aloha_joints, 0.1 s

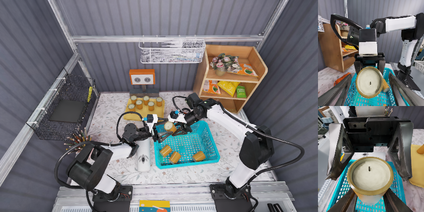R joints 28 100 84 -59 -53 -62, 255 -11 205, -24 78 -58, 97 21 -12, 48. L joints -30 87 28 72 48 -16, 255 14 251, 20 -97 14, -98 -18 10, 78. Camera -123 60 873, 63 0 -77, -2 -100 -1
[-0.516, 1.517, 0.487, 1.251, 0.846, -0.276, 0.87, 0.491, 1.747, 1.472, -1.029, -0.924, -1.074, 0.53]

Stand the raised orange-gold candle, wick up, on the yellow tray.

[-0.520, 1.519, 0.485, 1.222, 0.844, -0.266, 0.87, 0.491, 1.747, 1.472, -1.029, -0.924, -1.074, 0.04]
